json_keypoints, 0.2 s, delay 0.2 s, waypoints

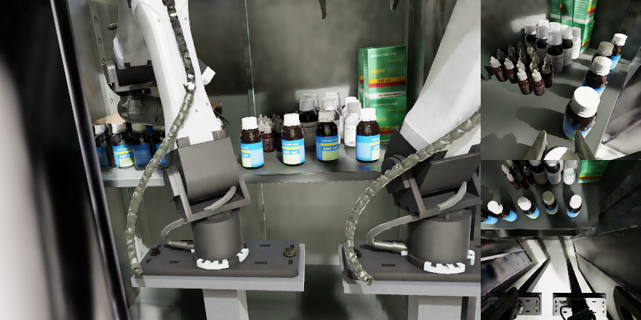R 196 -66 289, 46 0 -89, 2 -100 1, 93. L 345 193 101, 55 -77 -33, -80 -59 4, 28. Camera -406 1 248, 94 20 -29, 18 -98 -10
{"right": {"points": [140.6, -66.3, 395.5, 194.5, -9.4, 288.6, 196.8, -122.6, 289.3]}, "left": {"points": [278.8, 285.1, 140.5, 325.7, 178.9, 102.0, 364.4, 207.5, 100.2]}}

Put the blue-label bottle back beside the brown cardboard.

{"right": {"points": [140.6, -66.4, 395.6, 194.5, -9.5, 288.5, 196.8, -122.6, 289.4]}, "left": {"points": [255.3, 298.0, 201.1, 327.9, 209.3, 161.5, 351.4, 236.1, 160.6]}}
